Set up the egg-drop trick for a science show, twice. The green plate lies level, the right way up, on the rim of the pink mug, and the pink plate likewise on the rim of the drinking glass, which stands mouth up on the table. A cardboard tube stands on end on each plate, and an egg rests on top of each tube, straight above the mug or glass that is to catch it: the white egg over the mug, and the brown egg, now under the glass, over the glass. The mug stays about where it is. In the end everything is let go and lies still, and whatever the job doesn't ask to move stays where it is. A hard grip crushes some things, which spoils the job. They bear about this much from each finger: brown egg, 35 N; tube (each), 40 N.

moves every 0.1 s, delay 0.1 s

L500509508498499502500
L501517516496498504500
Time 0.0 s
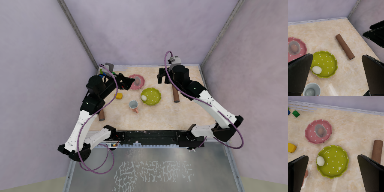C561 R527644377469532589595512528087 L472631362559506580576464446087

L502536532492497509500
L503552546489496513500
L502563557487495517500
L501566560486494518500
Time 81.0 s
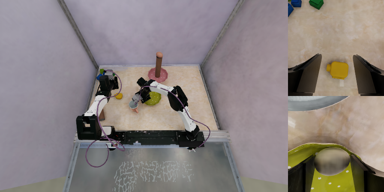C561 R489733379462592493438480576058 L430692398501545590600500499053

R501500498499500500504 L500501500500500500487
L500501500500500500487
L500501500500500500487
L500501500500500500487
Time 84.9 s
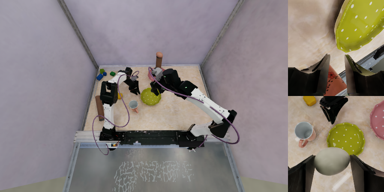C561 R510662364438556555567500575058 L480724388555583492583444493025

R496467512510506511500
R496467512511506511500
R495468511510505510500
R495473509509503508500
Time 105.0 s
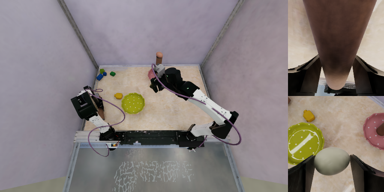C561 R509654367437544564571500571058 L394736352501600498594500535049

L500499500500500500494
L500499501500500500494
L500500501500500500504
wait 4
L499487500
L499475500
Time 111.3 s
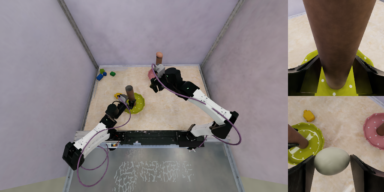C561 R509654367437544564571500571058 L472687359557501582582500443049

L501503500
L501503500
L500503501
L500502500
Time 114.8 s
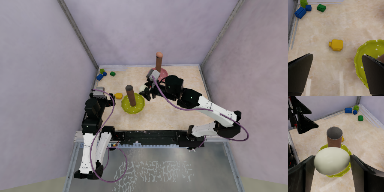C561 R490634344414520547548496588058 L431667352504525597600501496086

L502495497
L501495497
L501497499
hold
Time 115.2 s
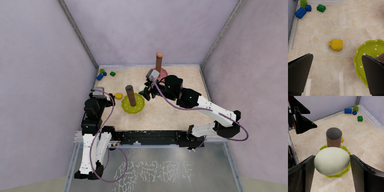C561 R490634344414519548548496588058 L431666352505525597600500495086

hold
hold
hold
hold
hold
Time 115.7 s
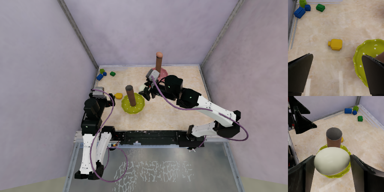C561 R490634344414519547548496588058 L431666352505526597600500495086

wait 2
R491497506
R481492512
R469488519
R464481522
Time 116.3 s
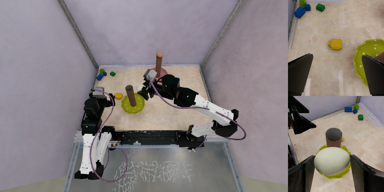C561 R485635347415522547548496588058 L431666352505526597600500495086

R473480516
R474482515501499503500
R472485515
R476485513
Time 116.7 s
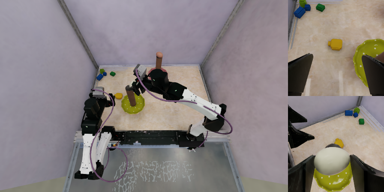C561 R475634353415522547548496588058 L431666352505526597600500495086

R478497512
R483506509
R490509506502500503500
R494511503502500504500
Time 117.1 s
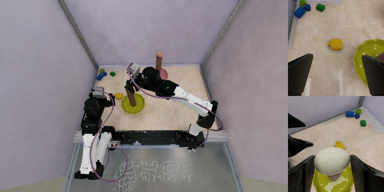C561 R468637356415523546547496588058 L431666352505526597600500495086

R497512501502500503500
R501504500502500504500
R502492499503500506500
R503486499504500507500
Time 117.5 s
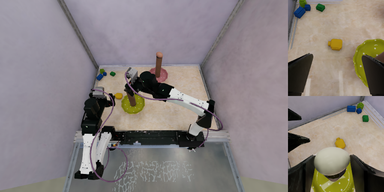C561 R466647357415526546547496588058 L431666352505526597600500495086

R506488498503500505500
R507491497502501504500
R508494497502501503500
R508494497
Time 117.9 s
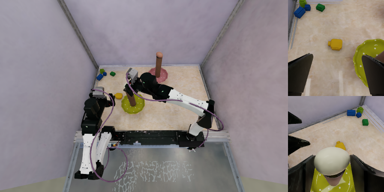C561 R465647358414521547547496588058 L431666352505526597600500495086

R507497497
R507501497
R507501497
R508501496
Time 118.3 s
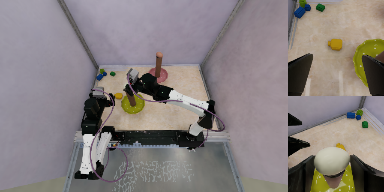C561 R465647358414518547547496588058 L431666352505526597600500495086

R507501497
R507501497
R507501496
R507501496
R507501496
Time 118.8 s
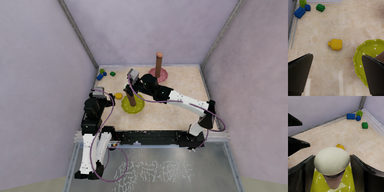C561 R465647358413518547547497588058 L431666352505525597600500495086

R506501497
R505501499
R503500500
hold
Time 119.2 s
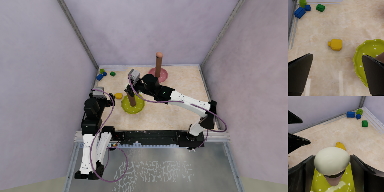C561 R467647357414519547547496588058 L431666352505525597600500495086

hold
hold
hold
R500500501500500500528
R500500501500500500528
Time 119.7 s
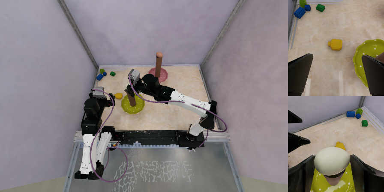C561 R467647357414520547547496588060 L431666352505525597600500495086

R499499501500500500523
R498496500
R498495501
R498494501
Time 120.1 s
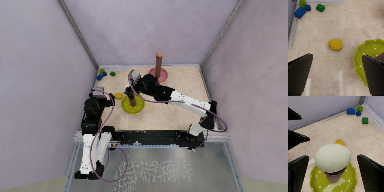C561 R467648357414522547547496588085 L431666352505525597600500495086

R498494502
R498494501
R498494501
R498494501
R498494501
R504488498
R510482494
R524477486
R538472479
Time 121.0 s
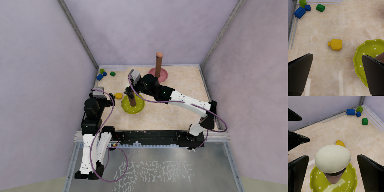C561 R468648357414521547547496588085 L431666352505525597600500495086

R557469469
R570474463
R561491467498500496500
R547505474497500494500
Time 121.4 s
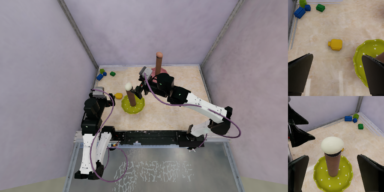C561 R484632349413512548548496588085 L431666352505525597600500495086

R523520486495500491500
R507533493494500489500
R499535497494500489500
R497531498495499491500
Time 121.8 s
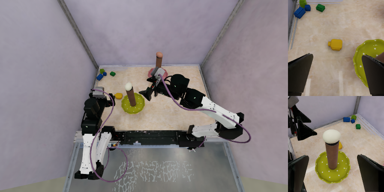C561 R493628344413511548548496588085 L431666352505525597600500495086

R497527498495499492500
R497525498496499492500
R497522498496499493500
R497517498497499495500
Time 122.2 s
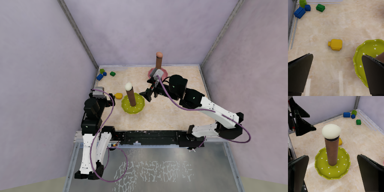C561 R493633344414517548548496588085 L431666352505525597600500495086

R498509499498500497500
R499502499
R500497499
R500495500
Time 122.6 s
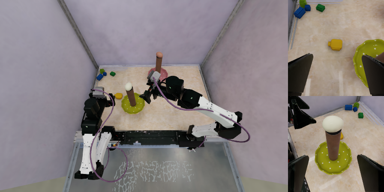C561 R492637343414522547547496588085 L431666352505525597600500495086

R501494501
R501494501
R500494501
R500495501
R500494500
R500495500
R500495500
R500495500
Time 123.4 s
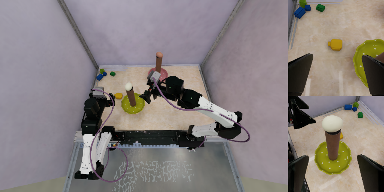C561 R492636344415522547548496588085 L431666352505525597600500495086

R500495500
R500495500
R500496500
R500497500
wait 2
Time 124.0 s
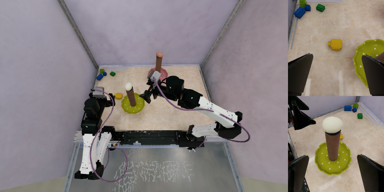C561 R492636344414521547548496588085 L431666352505525597600500495086

R507505509501502502500
R514511518501505502500
R529525536502510503500
R542537549502514503500
R549543557503516504500
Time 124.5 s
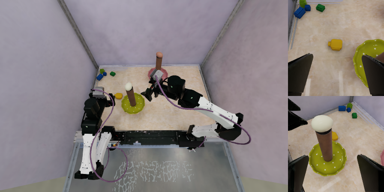C561 R497640351418519554555496584085 L431666352505525597600500495086

R549540558505515505500
R546537557506514506500
R545536557507514507500
R545536557508513507500
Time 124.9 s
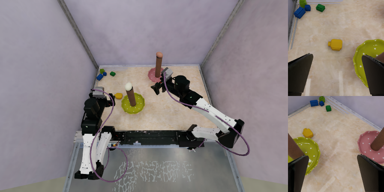C561 R515655371432518572572497569085 L431666352505525597600500495086

R545535557508513507500
R540537561508514506500
R535540563507514506500
R520535560507513505500
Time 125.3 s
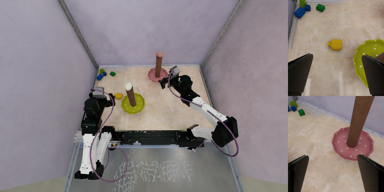C561 R532669393449511585586498551085 L431666352505525597600500495086

R509529558507513505500
R498516547507511505500
R495506540507510505500
R497490526508507504500
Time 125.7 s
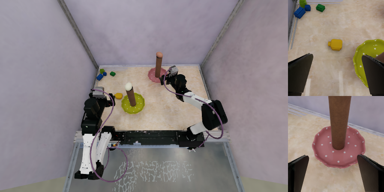C561 R534683409459510591591499542085 L431666352505525597600500495086

R498483514508505504500
R501486505505503502500
R501492502503502502500
R500496501
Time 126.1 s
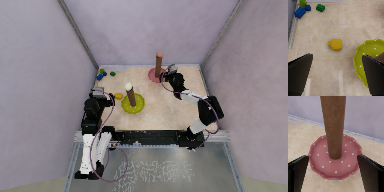C561 R534679412462504592592499538085 L431666352505525597600500495086

R500498500
hold
hold
hold
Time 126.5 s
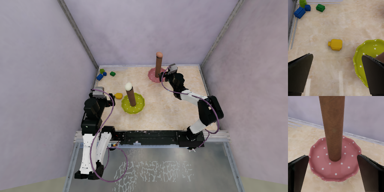C561 R534678413463502593593500538085 L431666352505525597600500495086

R500502499
R500502499
R500503499
R500502500
R500502500
R500502500
R500502500
R500502499
R500502500
R500502500
R500502500
R500502500
R500502499
R500502500
R500502500
R500502500
R495504511
R491505523
R485505536
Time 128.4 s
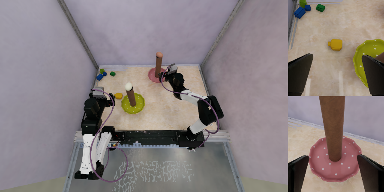C561 R533679414463503593593500537085 L431666352505525597600500495086

R483501542
R487496533
R489496528
R491497524
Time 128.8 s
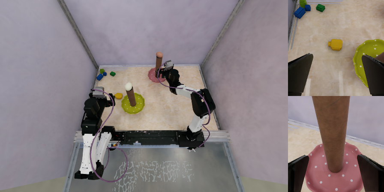C561 R528682425463504593593500537085 L431666352505525597600500495086

R491496523
R492499521
R494500517
R495500515
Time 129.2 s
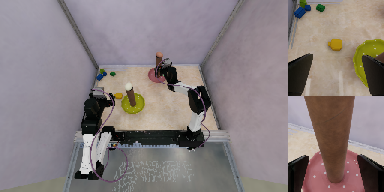C561 R526682431463502593593500537085 L431666352505525597600500495086

R496500513
R497500511
R497500510
R497500510
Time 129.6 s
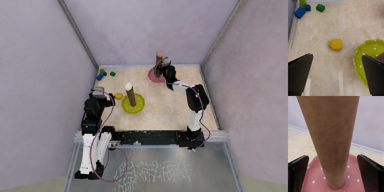C561 R524683435463502593593500537085 L431666352505525597600500495086

R497500511
R497500509
R499500506
R500500503
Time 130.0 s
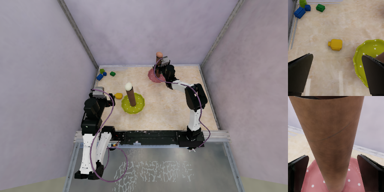C561 R523684437463502593593500537085 L431666352505525597600500495086

R500499503
R500498503
R500498503
R500499502
hold
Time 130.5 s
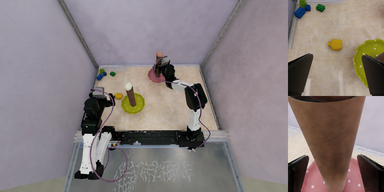C561 R523683438463502593593500537085 L431666352505525597600500495086

hold
hold
hold
hold
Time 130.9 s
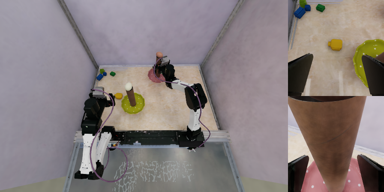C561 R523684438463503593593500537085 L431666352505525597600500495086

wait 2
R500499500500500500495
R500499500500500500495
R500499500500500500490
R500499500500500500490
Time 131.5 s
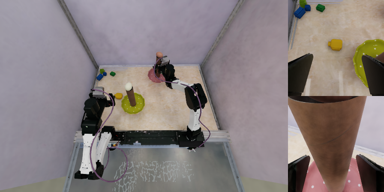C561 R523683438463503593593500537079 L431666352505525597600500495086

R500500500500500500490
R500500500500500500490
R500499500500500500490
R500500500500500500490
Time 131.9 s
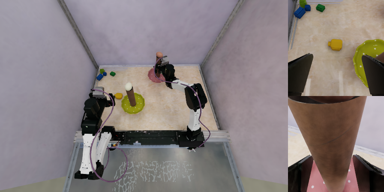C561 R523683438463503593593500537066 L431666352505525597600500495086

R500499500500500500490
R500499500500500500490
R500500500500500500490
R500499500500500500490
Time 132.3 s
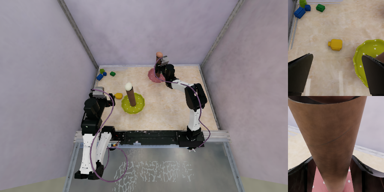C561 R523683438463503593593500537052 L431666352505525597600500495086

R501500500500500500490
R500500500500500500490
R500500500500500500495
R500500499500500500495
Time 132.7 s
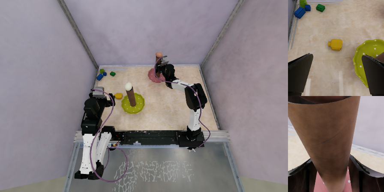C561 R523683438463503593593500537049 L431666352505525597600500495086

R500500500500500500495
R500500500500500500505
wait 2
R501496500
R501493500
R504493500
R506492500
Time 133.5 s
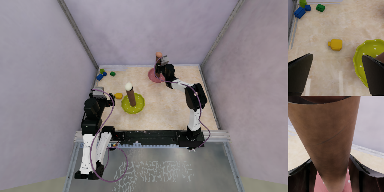C561 R523683438463504593593500537049 L431666352505525597600500495086

R506492500
R507494500
R509495500
R508498500
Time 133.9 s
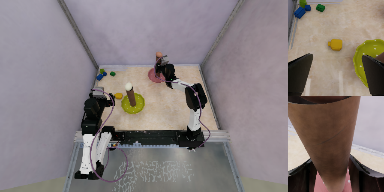C561 R523683438462504592592500538049 L431666352505525597600500495086

R507500499
R506500499
R505500498
R505499498
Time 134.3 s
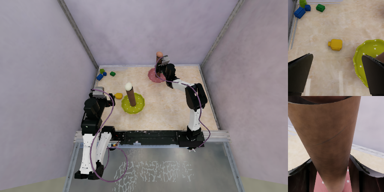C561 R524683439462504592592501538049 L431666352505525597600500495086

R504500498
R504500498
R505499498
R504500498
R504500498
R503500498
R503500498
